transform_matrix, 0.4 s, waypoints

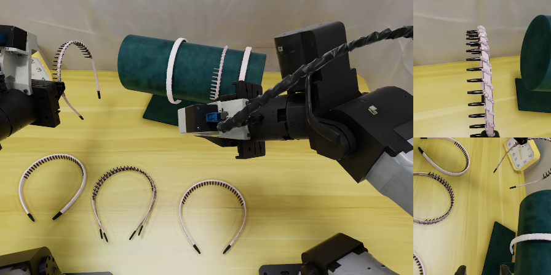R 203 -31 226, 32 78 -54, 84 2 54, 25. L 314 220 194, 85 -24 -47, -22 -97 8, 3. Camera -58 -21 592, 54 -4 -84, -4 -100 2
right matrix: -0.432 0.843 0.321 0.203 0.624 0.023 0.781 -0.031 0.651 0.538 -0.536 0.226; gripper: 0.025
left matrix: 0.477 -0.225 0.850 0.314 -0.036 -0.971 -0.237 0.220 0.878 0.082 -0.471 0.194; gripper: 0.003

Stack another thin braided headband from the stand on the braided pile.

right matrix: -0.433 0.842 0.322 0.203 0.624 0.022 0.781 -0.031 0.651 0.539 -0.535 0.226; gripper: 0.026
left matrix: 0.625 -0.328 0.709 0.219 -0.006 -0.909 -0.416 0.204 0.781 0.255 -0.570 0.190; gripper: 0.000
